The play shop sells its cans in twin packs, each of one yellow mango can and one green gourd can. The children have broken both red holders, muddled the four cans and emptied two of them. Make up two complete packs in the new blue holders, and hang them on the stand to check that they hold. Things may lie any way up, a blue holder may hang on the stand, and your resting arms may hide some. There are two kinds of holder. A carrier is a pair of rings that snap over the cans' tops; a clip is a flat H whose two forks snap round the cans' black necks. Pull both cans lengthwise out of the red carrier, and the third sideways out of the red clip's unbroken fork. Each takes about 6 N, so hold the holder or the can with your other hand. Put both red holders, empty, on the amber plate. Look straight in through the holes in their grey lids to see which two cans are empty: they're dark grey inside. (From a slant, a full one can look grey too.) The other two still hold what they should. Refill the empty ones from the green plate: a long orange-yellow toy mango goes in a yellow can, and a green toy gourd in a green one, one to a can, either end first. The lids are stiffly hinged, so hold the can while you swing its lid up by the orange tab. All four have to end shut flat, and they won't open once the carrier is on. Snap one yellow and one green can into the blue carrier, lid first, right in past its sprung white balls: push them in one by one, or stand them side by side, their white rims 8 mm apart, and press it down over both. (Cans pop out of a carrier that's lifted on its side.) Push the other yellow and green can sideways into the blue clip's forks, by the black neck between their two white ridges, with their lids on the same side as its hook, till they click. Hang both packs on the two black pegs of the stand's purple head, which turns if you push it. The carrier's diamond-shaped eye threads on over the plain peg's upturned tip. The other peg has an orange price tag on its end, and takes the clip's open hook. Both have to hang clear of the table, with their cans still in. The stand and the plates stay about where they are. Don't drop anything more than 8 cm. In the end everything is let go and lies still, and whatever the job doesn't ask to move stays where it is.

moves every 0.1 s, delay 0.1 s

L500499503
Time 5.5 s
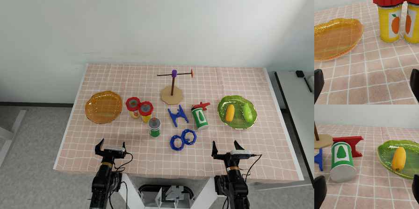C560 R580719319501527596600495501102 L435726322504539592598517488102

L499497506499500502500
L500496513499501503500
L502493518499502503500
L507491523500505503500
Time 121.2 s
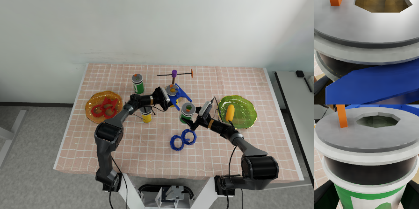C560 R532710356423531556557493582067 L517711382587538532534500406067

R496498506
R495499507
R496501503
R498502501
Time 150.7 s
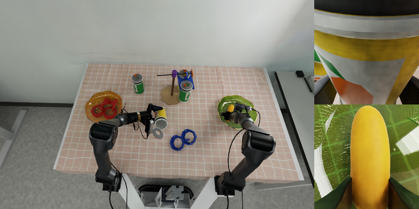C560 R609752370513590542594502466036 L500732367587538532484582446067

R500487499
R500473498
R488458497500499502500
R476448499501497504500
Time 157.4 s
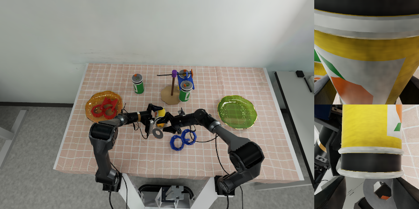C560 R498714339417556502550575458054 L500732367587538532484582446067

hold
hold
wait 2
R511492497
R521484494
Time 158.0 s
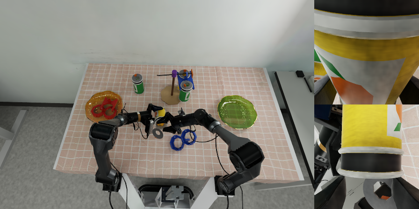C560 R498714339417556502550575458054 L500732367587538532484582446067

R529483487502498494500
R532488481503495489500
R527502482508492480500
R522513487513491473500
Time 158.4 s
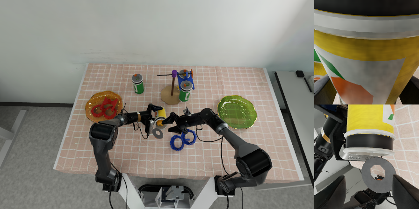C560 R505709336421561501556574462054 L500732367587538532484582446067

R519512497519492471500
R517507505524492471500
R516496516528495474500 L502500498494498499490
R514487525532496477500 L504500496487495498490
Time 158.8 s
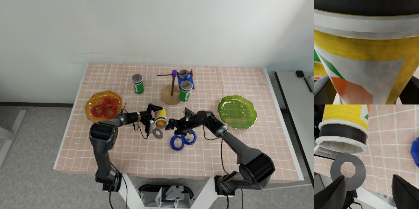C560 R511712332441581503579558480054 L500732367587538532484582446067

R509474531535498482500 L505501496478490497490
R505464534537498485500 L506501495472486496490
R499453534538499490500 L505502496469482496490
R495445533538499493500 L503503498468479496490
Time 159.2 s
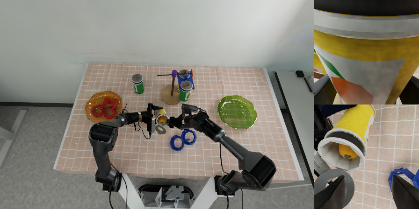C560 R514707339463588528592538502054 L500733367585542532492570429067

R493448526532499497500 L501507496468478497490
R492453520526499500500 L499510494468478498490
R494469512517499502500 L498512492469477498490
R495481506510499503500 L496513491469476498490
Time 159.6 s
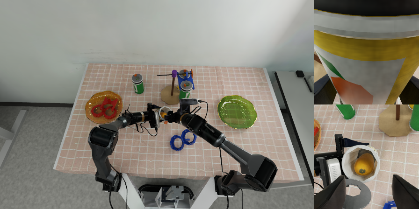C560 R514693347470577556595525516054 L501734367578552536514541410067

R496489503505499503500 L495511492471475497490
R496492502503499503500 L494510492473474497490
R496492501503499502500 L495507493479478497490
R496492501503499502500 L495506494484481498490
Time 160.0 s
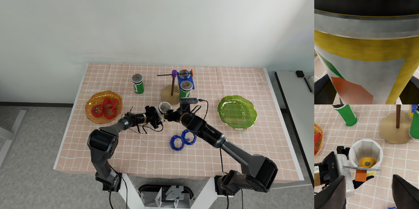C560 R513690349470574561595524517054 L500737365569562537540510409067

R497493501503499502500 L497504495491489500490
R498495501 L498502496496495501490
R499497501 L498501497
L499501497
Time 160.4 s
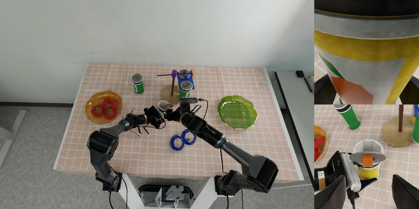C560 R512688349468571562595526519054 L499738364564566539554496416067

L499500497
L499500497
L499500498
L499501498
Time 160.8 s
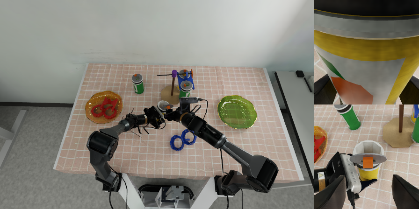C560 R512688349468571563595526519054 L499738364564566539555497416067

hold
hold
hold
hold
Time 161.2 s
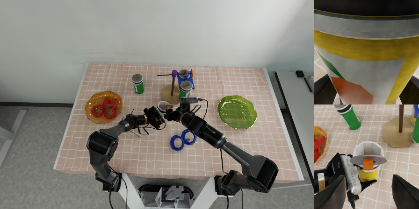C560 R512688349468571563595526519054 L498738363563567539555497416067

hold
R496507505500501501482
R492513511500501502482
R490517514500501501491
R490522516
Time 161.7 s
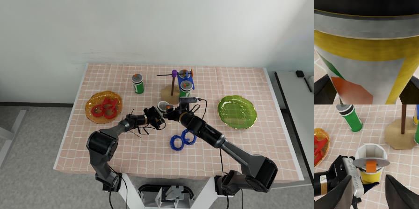C560 R510689351466570563594528519037 L498738363563567539555497416067

R493522517
R494521517
R497516512
R500511507
